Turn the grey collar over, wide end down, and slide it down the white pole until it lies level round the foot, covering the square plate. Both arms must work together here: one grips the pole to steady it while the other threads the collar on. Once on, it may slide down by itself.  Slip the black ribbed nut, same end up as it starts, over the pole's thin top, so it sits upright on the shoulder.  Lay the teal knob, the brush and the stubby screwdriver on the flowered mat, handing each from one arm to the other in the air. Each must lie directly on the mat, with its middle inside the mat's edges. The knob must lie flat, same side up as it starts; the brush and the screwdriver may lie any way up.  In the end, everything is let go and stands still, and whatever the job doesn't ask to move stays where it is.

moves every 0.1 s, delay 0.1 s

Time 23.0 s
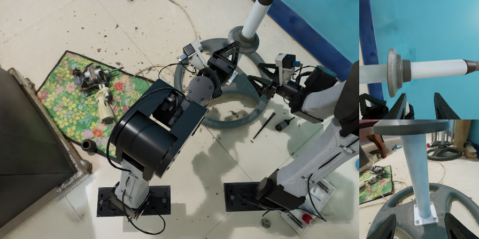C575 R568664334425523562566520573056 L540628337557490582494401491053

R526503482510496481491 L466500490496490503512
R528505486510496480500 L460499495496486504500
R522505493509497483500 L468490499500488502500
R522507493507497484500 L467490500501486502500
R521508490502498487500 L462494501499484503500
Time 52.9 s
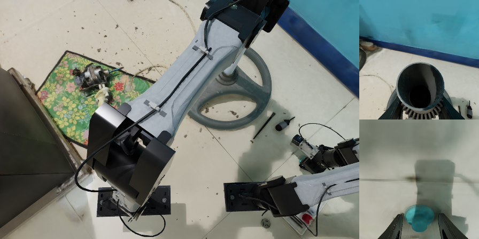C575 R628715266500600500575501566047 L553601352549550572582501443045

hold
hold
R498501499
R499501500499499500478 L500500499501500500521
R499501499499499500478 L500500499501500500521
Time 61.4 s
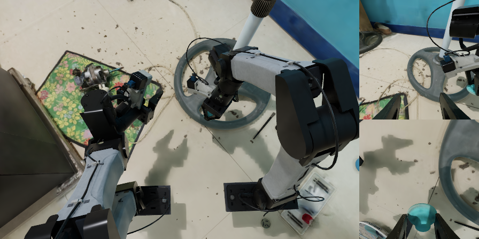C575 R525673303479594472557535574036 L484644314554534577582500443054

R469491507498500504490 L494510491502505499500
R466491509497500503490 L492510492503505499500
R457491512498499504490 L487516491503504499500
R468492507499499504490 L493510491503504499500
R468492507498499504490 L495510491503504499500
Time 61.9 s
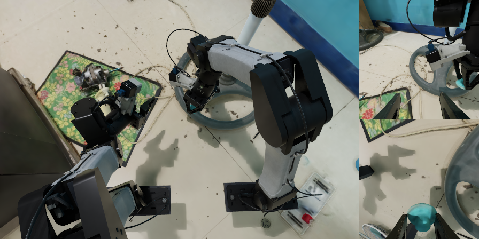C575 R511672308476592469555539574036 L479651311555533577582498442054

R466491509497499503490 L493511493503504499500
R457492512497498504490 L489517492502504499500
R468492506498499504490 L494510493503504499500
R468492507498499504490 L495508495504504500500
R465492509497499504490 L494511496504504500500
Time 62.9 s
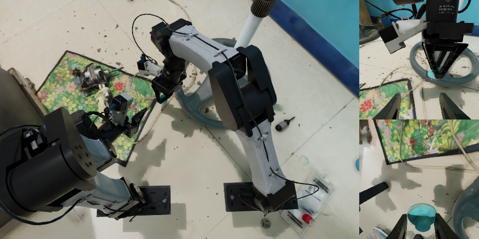C575 R487671316472588463550547573036 L473664308558530576580497440054

R479494503499499503490 L496502505505502500500
R483494501499499503490 L495501506505502500500
R485494501 L496501505503502499500
R487494500 L496499505503502500500
R487494500 L496498505504501501500
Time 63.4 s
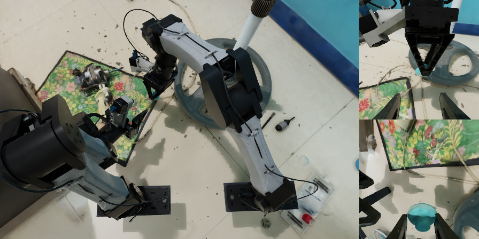C575 R482671318471588462549548573036 L473666308558529576580497440054

R487495499498499502490 L495499505504501501500
R487495499 L496500504503501500500
R490495498 L496498504503501500500
R493495497 L496496505504502500500
R495494497 L496495505504502500500
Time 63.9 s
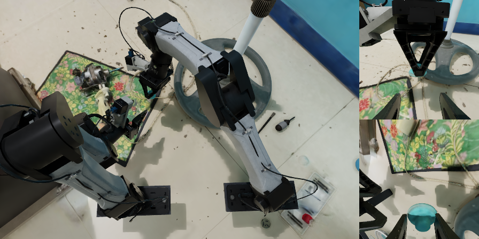C575 R479671319470587461549549572036 L472668308558529576580497440054

R496494497 L496495505504501500500
R496494497 L498496503
R496494497
R496495498
R497497498
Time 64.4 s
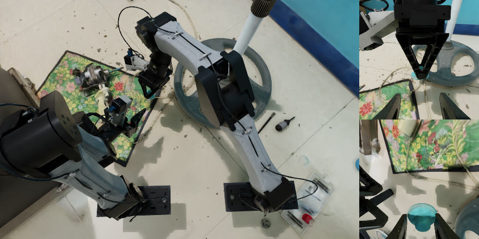C575 R478670319470587460548550572036 L471666309559526576579500439054

R499498499
hold
hold
hold
L503503506
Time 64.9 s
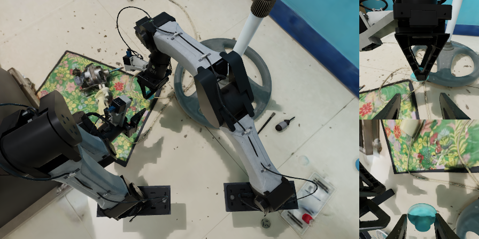C575 R478670318470586460548550572036 L471666309559526576579500439054

L507505513
L510508515
L512510516496499499500
L507508511495498499500
L506507510496497499500
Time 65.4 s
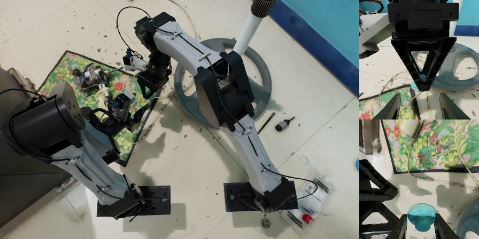C575 R478670318470586460548550572036 L474667314560524576578502437054

L506506510497497500500
L507507510497498500500
L504506507497498500500
L503505507498498501500
L505505507
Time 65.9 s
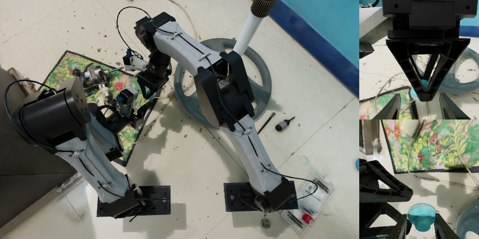C575 R478670318470586460548550572036 L476669317560525576578500438054

L506505509
L506505509
L504505507
L502504504
L501504502
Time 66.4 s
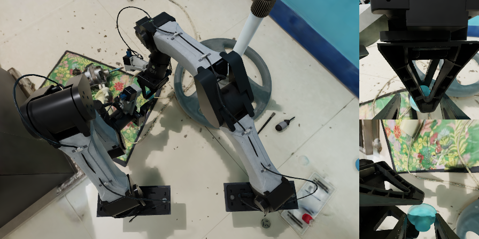C575 R478670318470586460548550572036 L478669319560525576578500438054

L501503502
L501502502
L502502502
L501502502
hold
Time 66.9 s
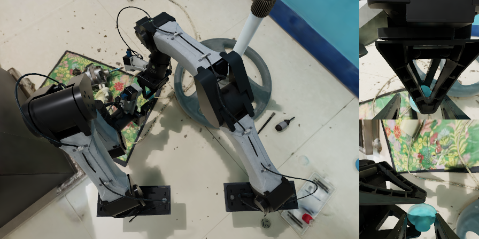C575 R478670318470586460548550572036 L478670320559526576579500438054

hold
hold
L501500500500500500471
L501500499500500499471
L500500500500500500486
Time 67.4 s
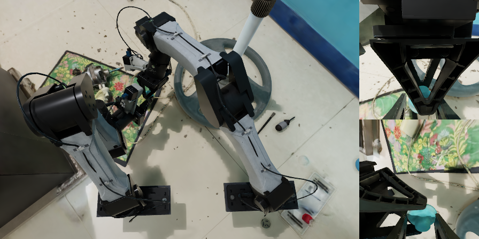C575 R478670319469587460548550572036 L478670320559526576579500438036

L499500500500499500490
L498500500500499500490
L498500500500499500490
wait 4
R501499500500499500514
R501497500500499500512
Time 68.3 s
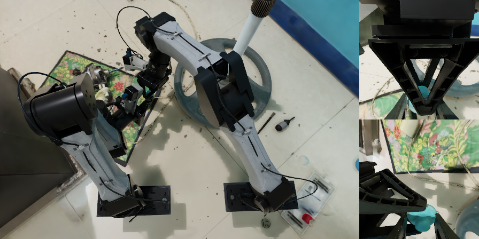C575 R478670318470587460548550572039 L478670320559526576579500439036

R504490503500500500508 L500501500499499500490
R506484506 L498502501
R514480505501503499500 L494504502496494500490
R521479505503506499500 L491507503494491500490
R533482500503512497500 L488510504491486500490
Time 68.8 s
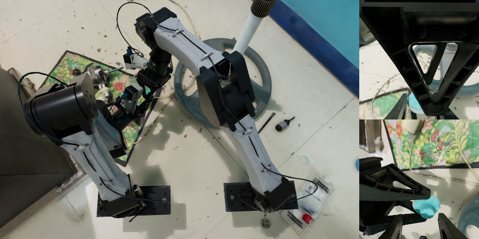C575 R480666318471586459549551571047 L478670320558527577580499440036

R541486497503516495500 L485512505489483500490
R532493498502513495500 L490510502491488500490
R533501496501515493482 L491509502491488500490
R536509493501516493482 L490507503492486500490
R539510491500517492491 L491506503493486500490
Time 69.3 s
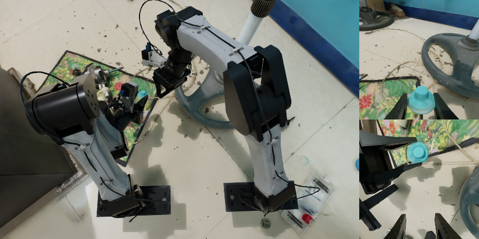C575 R492661315468588465562547563034 L472676322542538582590493457036

R541509494501518492500 L489506504493485500490
R542510495502519492500 L488507504493484500490
R540511494501518492500 L488507503493484500490
R542513494500519491500 L488509502493483500490
R543515494501519491500 L487511502493482500490
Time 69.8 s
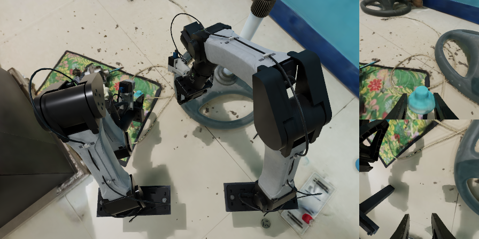C575 R508664310468590472578542547030 L468680324525546585597491477036

R541515494501518491500 L488511501494483500490
R542515494501518491500 L488514501494482500490
R543516494501519491500 L487516501494482500490
R542516494501518492500 L487515502495482500490
R543516494501518491500 L485513505497481501490
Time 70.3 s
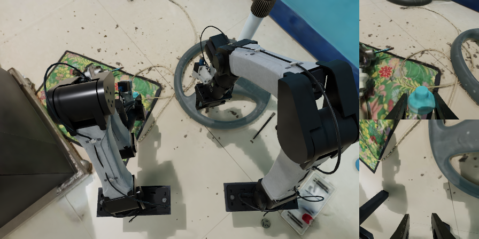C575 R523669307470593479589535527030 L464685324506553584600491499037

R543517495501519491500 L485513506498481502490
R541517494501518491500 L486513505498482502490
R543518494500518491500 L486513505498481502490
R544519493500518491500 L485513505499480502490
R542518494501517491500 L486513504500481502490
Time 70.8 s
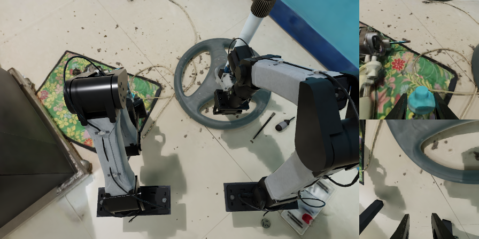C575 R540675304473595487596527503030 L459691326484556581597494524037

R542519493501517491500 L485515502500480503490
R544519493501518491500 L486515503501480503490
R542519493500517491500 L487513503502481504490
R543520492499517490500 L487513502503480504490
R543521492500518490500 L486513501503480504490
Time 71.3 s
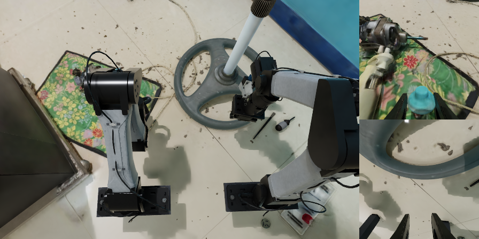C575 R554681302478597494596520482030 L455697328463555575589498545037

R542521491499517491500 L487512501503481504490
R542524488497517491500 L488513500504482505490
R542527488497518491500 L489516499504482505490
R539529486496517491500 L491516497503484505490
R539532483494517491500 L492514498503485505490
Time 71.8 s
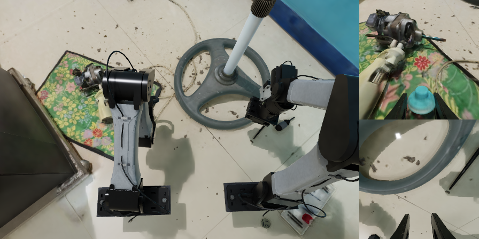C575 R569687302485599501591515462030 L451703329446549569579499562037

R537532485495517492500 L493514497503487504490
R535531485495517492500 L494514497502489504490
R524524485494512494500 L496510496501493503490
R518522487494510495500 L498509498500496502490
R516522490496509495500 L499509498
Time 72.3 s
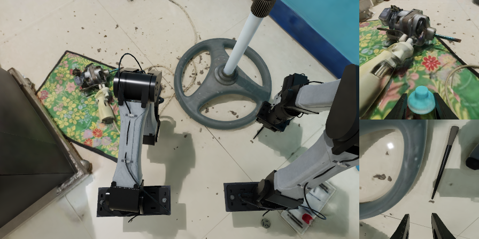C575 R580696301492600501583508445030 L449708329435543562569500572037

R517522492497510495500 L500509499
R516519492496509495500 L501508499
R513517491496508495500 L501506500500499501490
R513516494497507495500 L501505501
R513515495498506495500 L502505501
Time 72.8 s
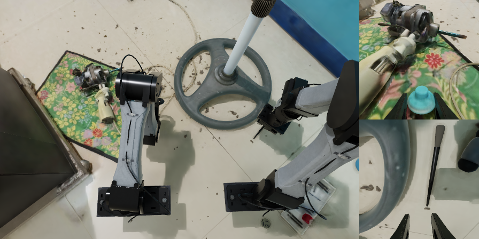C575 R584700300495600502578505438030 L448710328434543561568500573037

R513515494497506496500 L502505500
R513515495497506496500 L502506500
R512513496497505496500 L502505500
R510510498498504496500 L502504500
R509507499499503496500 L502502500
